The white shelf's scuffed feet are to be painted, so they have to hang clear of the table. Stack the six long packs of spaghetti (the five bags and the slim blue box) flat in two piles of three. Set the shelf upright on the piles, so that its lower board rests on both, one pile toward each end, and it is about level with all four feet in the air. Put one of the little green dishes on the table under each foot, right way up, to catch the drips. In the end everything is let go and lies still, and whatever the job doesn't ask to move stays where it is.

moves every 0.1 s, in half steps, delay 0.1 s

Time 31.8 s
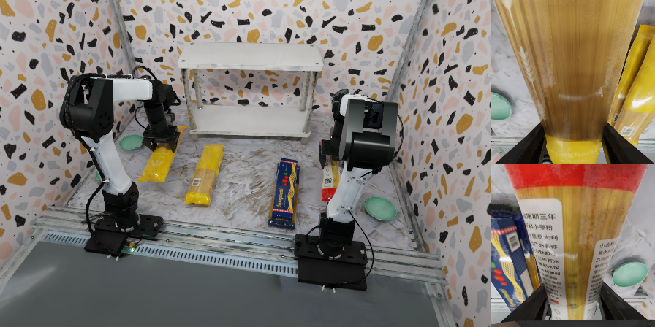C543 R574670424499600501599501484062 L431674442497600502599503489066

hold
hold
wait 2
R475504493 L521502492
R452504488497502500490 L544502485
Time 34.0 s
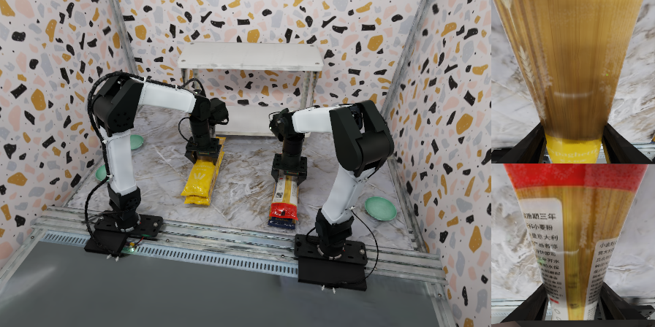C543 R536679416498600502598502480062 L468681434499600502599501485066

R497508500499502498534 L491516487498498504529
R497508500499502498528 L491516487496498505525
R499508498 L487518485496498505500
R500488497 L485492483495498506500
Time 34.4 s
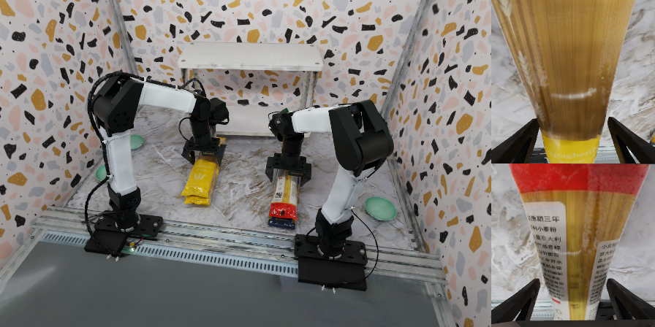C543 R536679417498600503598503480095 L468681434500600503599501485094

R502470496 L486464488496498505500
R514432495495504496500 L472424496498494507500
R525400494495506494500 L455390503499490508500
R551414488493514490500 L428408506498484514500
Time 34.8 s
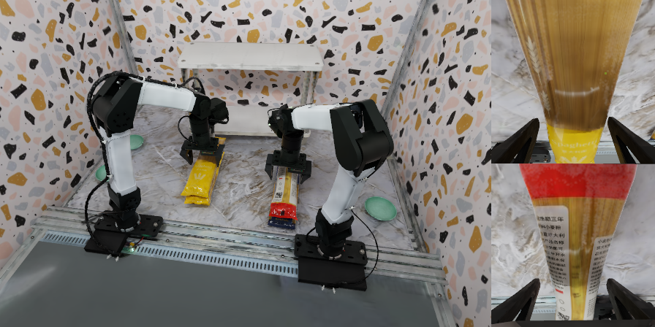C543 R535672418498600502598502479095 L467675433498600501599502486094

R577448476488518484500 L401442503497478520500
R596482465482522479500 L384480498492476526500
R579494469483516480500 L406494494491482522500
R577496473486514481500 L408498496491482522493
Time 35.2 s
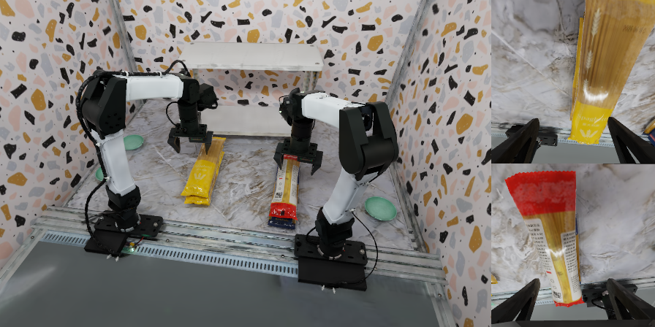C543 R546665416503600499594497467095 L454669436491600499600509499094

R579498476487514479500 L406498497494482522493
R591498475486516478500 L396498500494480522500
R575500477489512481500 L413496497494486519500
R575504474486510481484 L413498497494486519486
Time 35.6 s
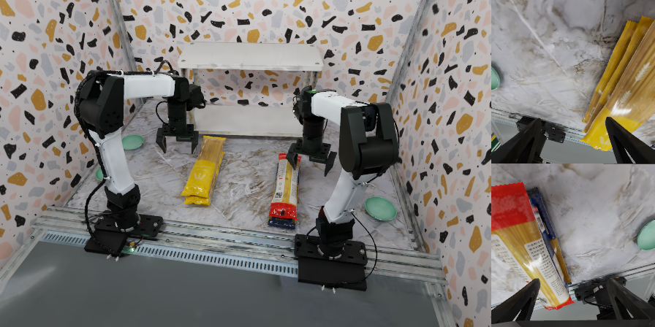C543 R557665416509599495589489456095 L441670438483598495598517511088

R579510472484512482484 L409502498495486521486
R589512469482514479492 L397504499494484522492
R575512470481510481500 L413500497494488519500
R571516472481510481482 L416500497494490519483
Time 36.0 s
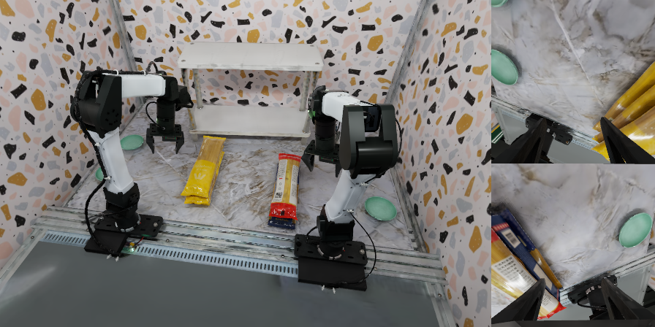C543 R568666414515598491583482448080 L429671440477597492595524522074

R576520472480512483482 L413504497493488520483
R586522472480516480491 L402508498491484522491
R571518475483510483500 L416508497491488519500
R569518479484510482482 L416512497490490520484
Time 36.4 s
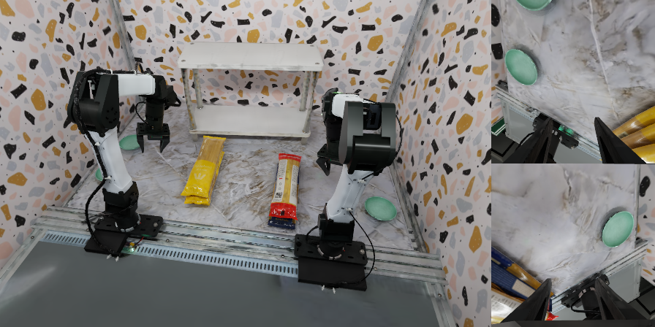C543 R579668412520596483576473441062 L417672442471595489590531531058

R575520480484510482482 L414516498488488521484
R582522480483514480490 L408518503488486521492
R572520480484512482500 L417516502490488520500
R561516482487508485482 L428512503491492519484
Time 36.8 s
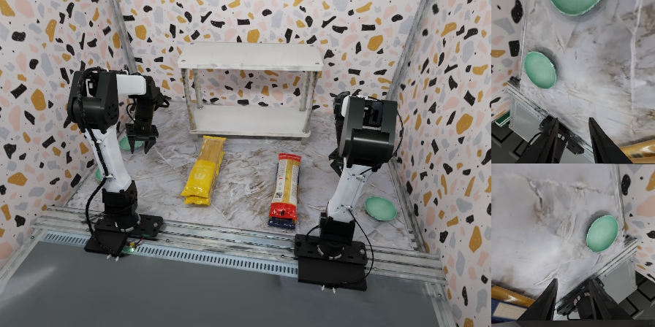C543 R589671410525594476568466435045 L405675442466592482584539539042

R555512484488506487482 L439506505493494515484
R551510485486506488491 L445506506493494515491
R547508486487504489500 L449504505494494512500
R539506489488502491500 L456500508495496511500
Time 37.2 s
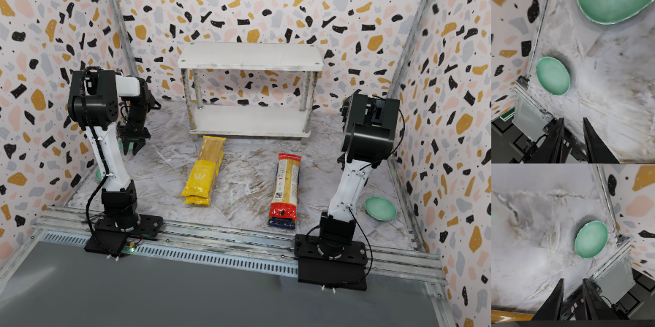C543 R595673409527592472563461433027 L398677443462590478579544542026

R534502492491502492500 L462498508497498510500
R531500495491500492500 L466498508497498510500
R529500496491500492500 L469498505496498508500
R529498496493500490500 L469498505496498508500
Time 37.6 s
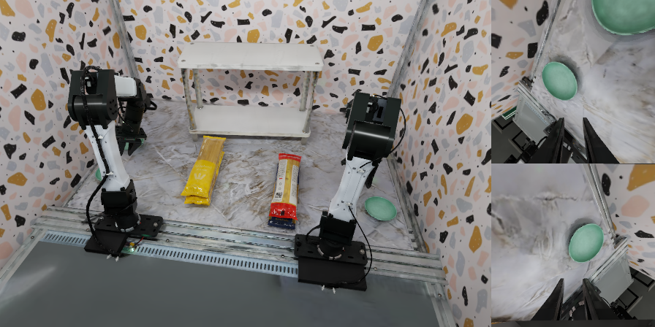C543 R599674408528591469560458432027 L394677443460589477577546544026

R531498495494502492500 L469498505496498508500
R526498495492500493500 L474498505496500508500
R522498496494500495500 L479498505495502506500
R516496498494498495500 L482496503496502505500
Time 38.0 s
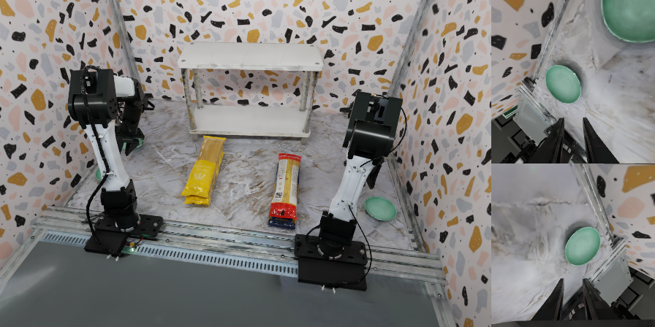C543 R601675408529590468558457431027 L392677444459588476575547545026

R513494498494498495500 L485496503495502504500
R513494498494496495500 L486496501495502504500
R513496498495496496500 L487496502495502504500
R511496495493498498500 L489496498495502504500
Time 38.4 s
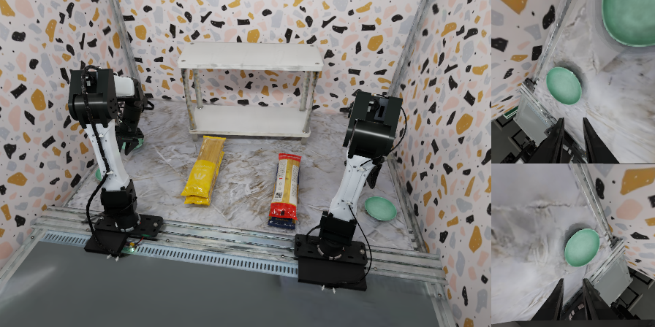C543 R602675408531590468558456431027 L391677445458588476575548545026

R506498495 L494496495
R504498495 L498496494
R498498494 L499498496
R498498494 L499498496
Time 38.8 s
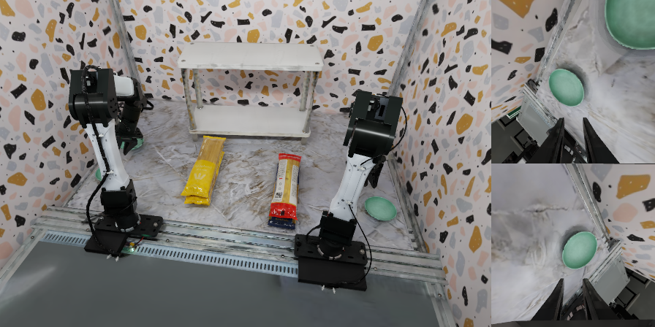C543 R603674408532589467558454432027 L390677445457587475575550544026

R496498495
hold
hold
hold
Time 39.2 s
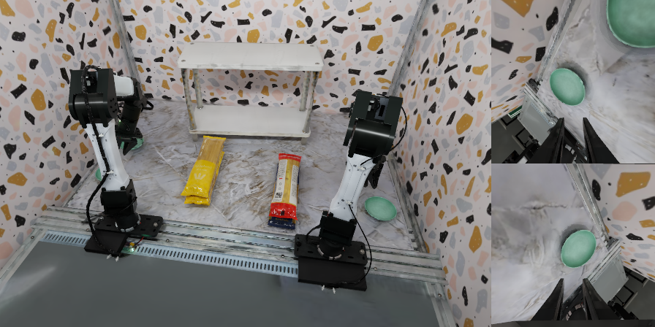C543 R602674408531589466558454433027 L390677444457587475575550544026

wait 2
R502516503 L501516502
R504532505 L500532503
R505556506 L496556505
R508578504 L494576505
R509580498 L490576503
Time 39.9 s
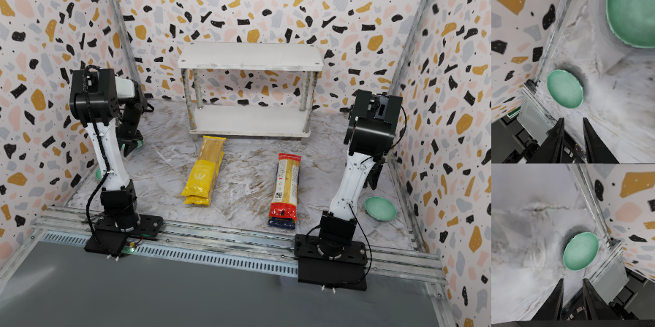C543 R603679408531588465558453433027 L389682444457586473575550543026

R513572498 L488568504
R516560498506498498500 L485556503507500500500
R515552497506498498500 L485548503508502501500
R512544496 L487540502506502501500
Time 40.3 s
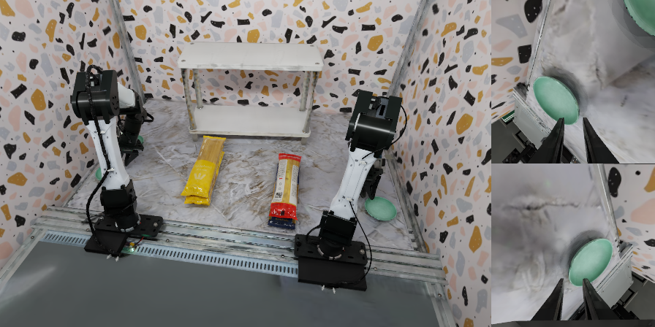C543 R605688407530589465558454433027 L387691443458587472575550544026

R510536497 L491534502
R508526497 L495524504
R505520496 L497518502
R501516494500500497473 L498512501503502500474
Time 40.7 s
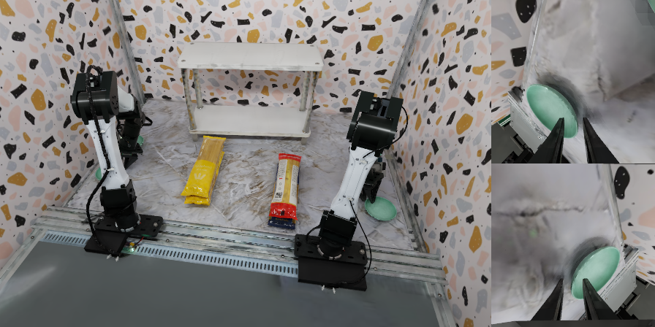C543 R606691407531589466558454433027 L386694443458587474575550544026

R500512493499500498473 L499510498501500502474
R498512491499500498491 L500510497501500502491
R497514492500500500495 L503512498502500499495
R495514494501500502495 L505512496502500499495
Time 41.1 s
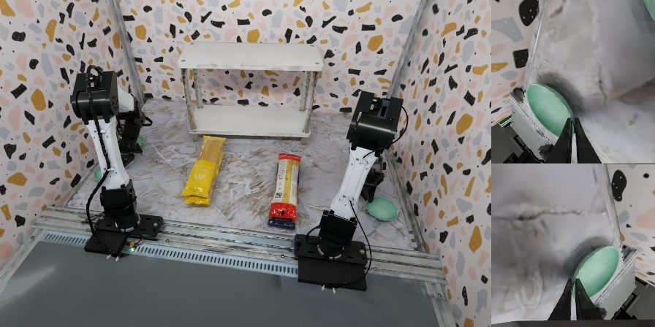C543 R607691407533588466557452433006 L385694443456586474574551543005

R492512499501500504495 L507510500502500496495
R490500500502502506495 L510496500502498493495
R488488501503502508495 L511484502502498493495
R487460499502502506495 L513458501502498493495
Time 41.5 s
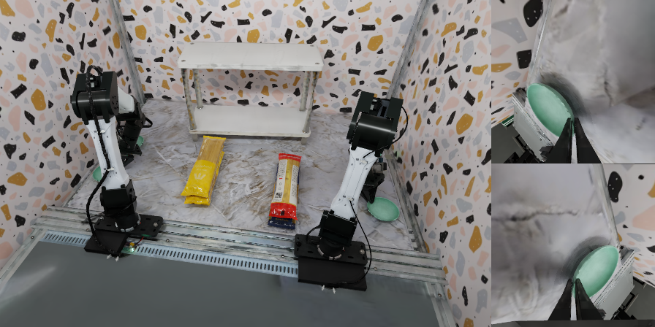C543 R607691406534587465557451434006 L384694443454585474573553543005

R486434501502500506495 L516432501502498493495
R481416501502500506495 L519412499502498493495
R484406505 L518400497
R486428501 L511420495
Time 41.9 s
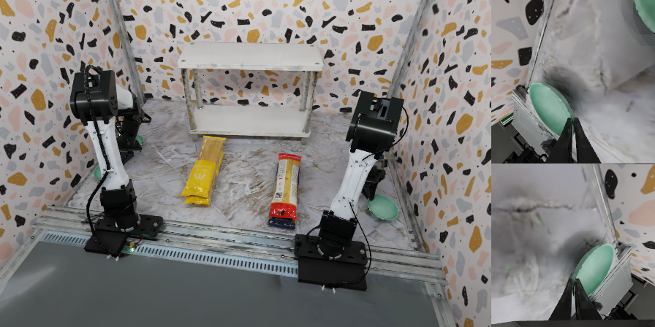C543 R606684406531589466558454433005 L386687443459587475575549544005

R488452497 L508444491
R491470494 L503464490
R496474498 L500468493
R498474504 L499470498
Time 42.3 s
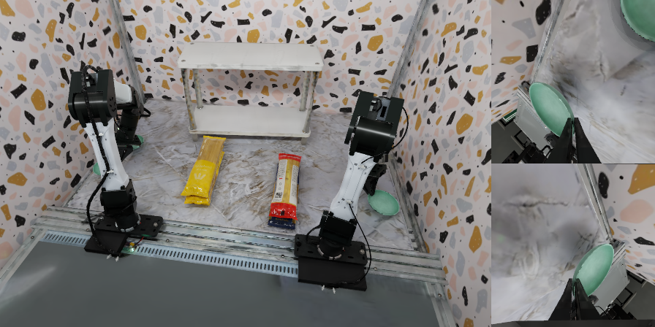C543 R604681405530589465559454434005 L388684442459587473576549544005

R499476506505504496496 L500470500
R499478506505502496496 L498472501504500505496
R501484504 L497478502504500505496
R501490502 L496486501
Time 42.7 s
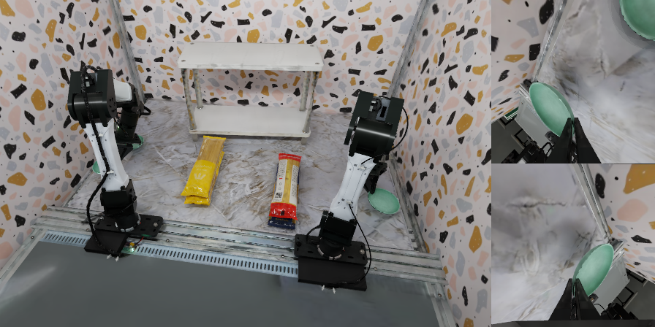C543 R604678406531589466558454433005 L388681442459588474575548545005

L496496501
L496500501
hold
hold
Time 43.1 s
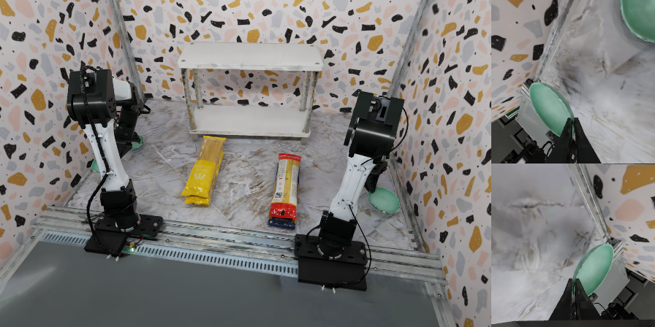C543 R604678406531589466558454433005 L388680442458587474575549545005

hold
hold
hold
R491502504499508498496 L516504498500492500496
R479504505499516498496 L529504496500484500496
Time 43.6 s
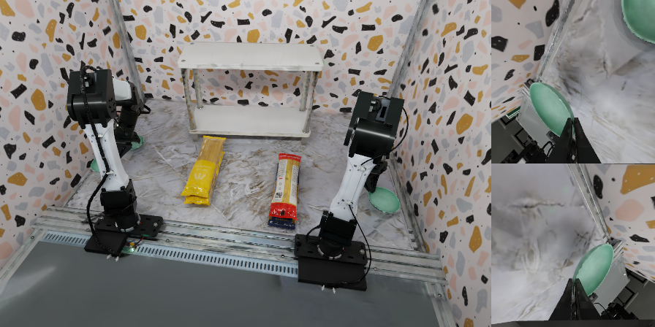C543 R604678406531589466557454432005 L388680442457587474574550545005

R458506511494530499496 L556508489497470500496
R442514508491544502496 L576512479494456499496
R429516505488554504496 L592518470490446497496
R423516497487560502496 L598518461490438497496
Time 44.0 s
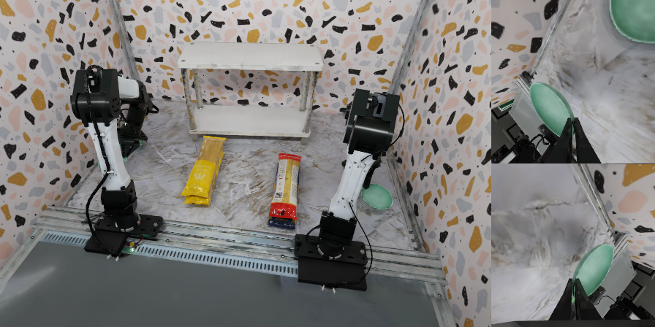C543 R598678410527588462546453425005 L397680443459586470566550555005

R445510489488546501496 L570512463490450497496
R442508488487548502496 L570510461489448495496
R437508489487550502496 L578510460488444497496
R448508491487540502496 L564510465488456497496
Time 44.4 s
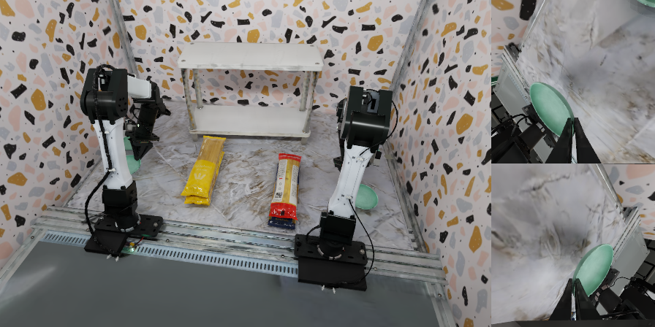C543 R590679412518588456528452417005 L408681442467587462552550569005

R441510491485544503496 L574510463486454498496
R436508490482550503496 L580508461485448496496
R447506489484540505496 L564506465486456498496
R440508489482542503496 L572508462485454496496
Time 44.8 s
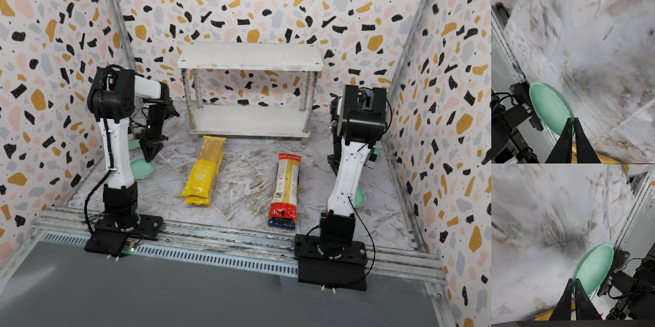C543 R583680414509587452512451413005 L419682441475587457539550577005

R436506487482548503496 L579508459483448497496
R446504487482538503496 L564506463483456497496
R440508489481542504496 L573508461483454497496
R435508489481546504496 L579508459482448499496
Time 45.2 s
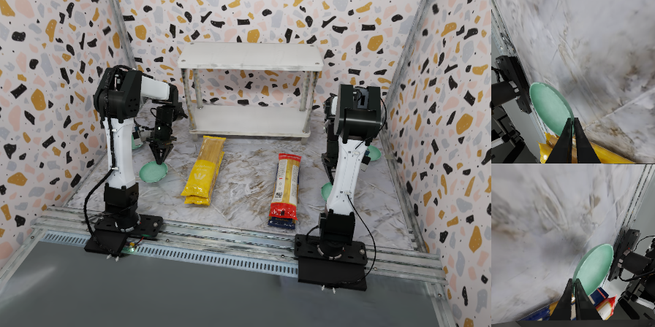C543 R576681415500587450496450413005 L428683439484586452524550583005

R443508487481540504496 L566506464483456497496
R438522486481534504496 L571522465483464497496
R432534488482530503496 L572536467483468497496
R443532487484522505496 L559536472485476496496
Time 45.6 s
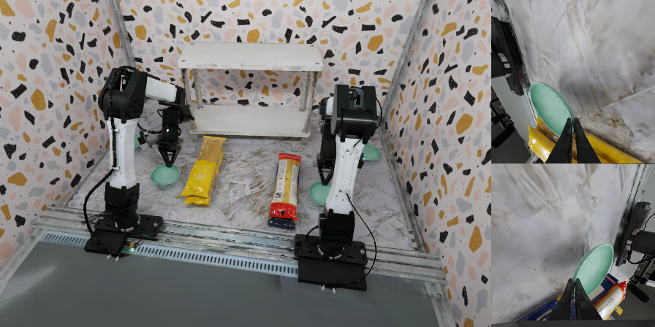C543 R568683416491585448483447417005 L437685437491585449511552585005

R455542489488516504496 L548544474488482497496
R468548486488512504496 L533546478488486497496
R477546482487508502496 L522544476488488497496
R482540479487506502496 L515538474486490498496
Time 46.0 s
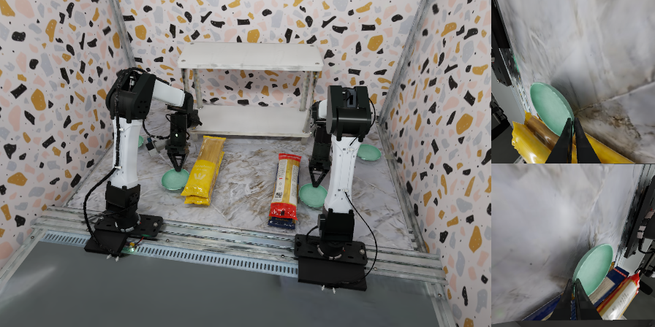C543 R563688417488585448479447418005 L443691437494585448507552585005

R488528477490504503496 L509526476488492497496
R491520477490504503496 L508518477488494497496
R492516476487504502522 L505514474486494498522
R494514475487502502522 L504514472484494499522
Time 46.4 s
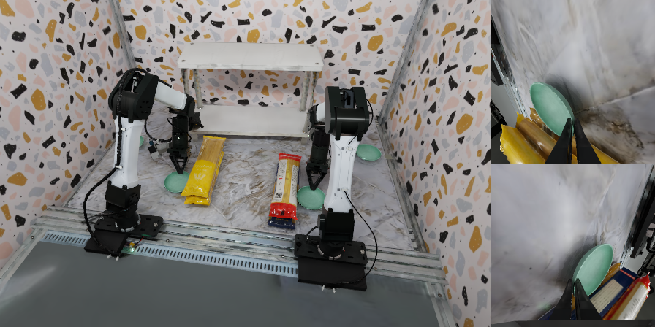C543 R562690418488585449478447418010 L444693437495586449506551586009

R494512475487502502517 L503512470484494499516
R494512475485502503500 L503512470484496499500
R495490484487502502500 L503490480487496499500
R498464494491502502500 L502464493492498499500
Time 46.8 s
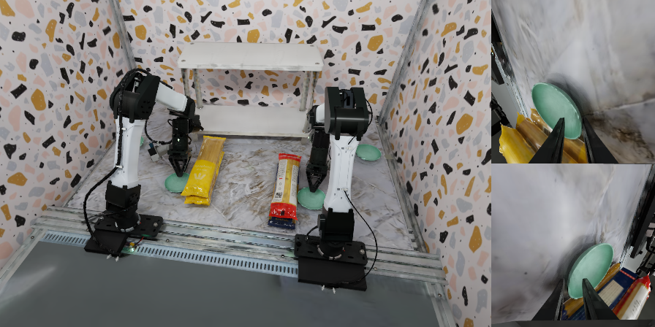C543 R561691416487583446478444420026 L444694435496584445505555583025

R516430505502504499500 L490432510503496500500
R533408518511504495500 L478408524511496502500
R560410521525508487500 L452410533525492504500
R580420518536510481500 L430418539536488506500
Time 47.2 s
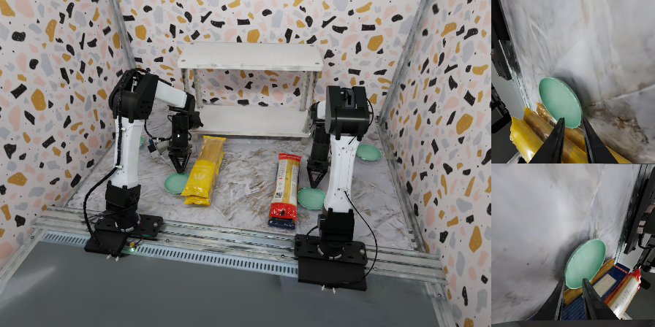C543 R564684419486585450476448418026 L443686438498585448504552585025

R568446507527506483500 L436444527529490506500
R571466515529504481500 L430466527532492509500
R575482527532504479500 L428480533535492511500
R559488526527502483500 L444486531532496509500
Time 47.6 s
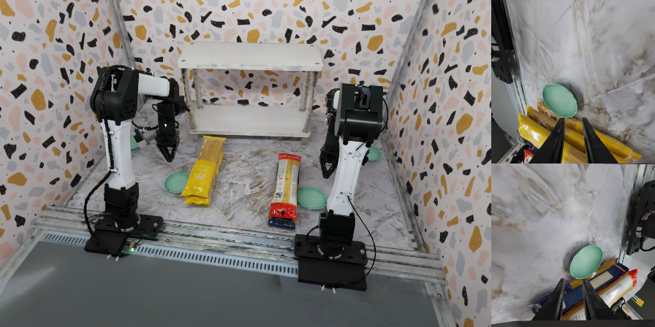C543 R573677421489592463466461414026 L433680441499592460496540592025

R570486541536504478500 L437482546540494508500
R573486553542504476500 L431486555546494508500
R564488547536502478500 L443488544539498506500
R570486555539504476500 L433486554543496508500
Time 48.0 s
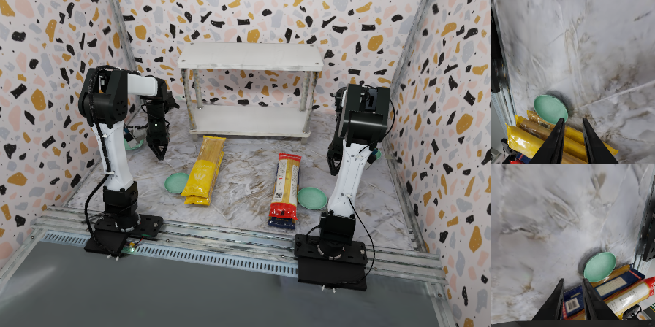C543 R581676425494597477459477412026 L424679446499597474488525596025

R578488562543504474500 L429488562549496509500
R566488553536502478500 L442488553542498509500
R574484557541504475500 L434484559545496511500
R579482566545504474500 L430484567550496510500
